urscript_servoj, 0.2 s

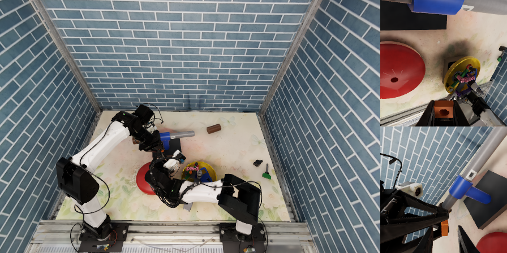R joints 70 102 58 25 59 76, 287 64 198, 97 16 -16, -6 -52 -85, 30. L joints -26 103 101 -73 27 -40, 311 71 203, -1 -49 -87, 19 -86 48, 22. Camera -108 -59 899, 63 -1 -78, 0 -100 2
servoj([1.2294, 1.7835, 1.0156, 0.4437, 1.0336, 1.3300]) # right
rq_move(171) # right
servoj([-0.4468, 1.8020, 1.7547, -1.2780, 0.4647, -0.6965]) # left
rq_move(195) # left

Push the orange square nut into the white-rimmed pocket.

servoj([1.2260, 1.7819, 1.0146, 0.4523, 1.0211, 1.3318]) # right
rq_move(255) # left
